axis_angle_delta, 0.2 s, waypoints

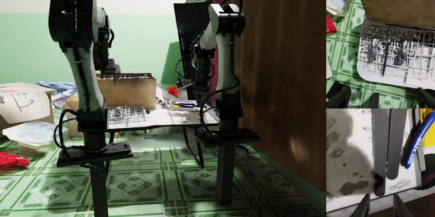R 314 -254 50, 10 3 -99, 88 -48 7, 34. L 256 182 167, 45 0 -89, 0 -100 0, 93. Camera -696 211 315, 93 -27 -26, -28 -96 -1

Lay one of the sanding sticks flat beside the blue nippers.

right position: -0.6 -1.3 -0.4; rotation: -0.87 0.29 -0.41 2.7; gripper: 3.5
left position: 0.0 0.0 0.0; gripper: 9.4
